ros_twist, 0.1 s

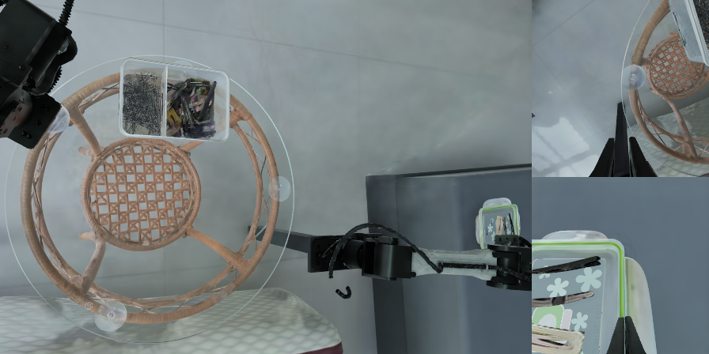R -33 -1076 36, 5 -75 -66, -100 -6 0, 2. L 252 260 258, 14 -8 -99, -49 -87 0, 14. Camera 142 202 898, 3 -44 -90, 1 -90 44

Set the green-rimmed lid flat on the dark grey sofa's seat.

right_twist: {linear: {x: -0.004, y: 0.001, z: -0.002}, angular: {x: -0.04, y: 0.01, z: 0.00}}
right_gripper: {position: 0.000}
left_twist: {linear: {x: 0.000, y: 0.000, z: 0.000}, angular: {x: 0.00, y: 0.00, z: 0.00}}
left_gripper: {position: 0.015}
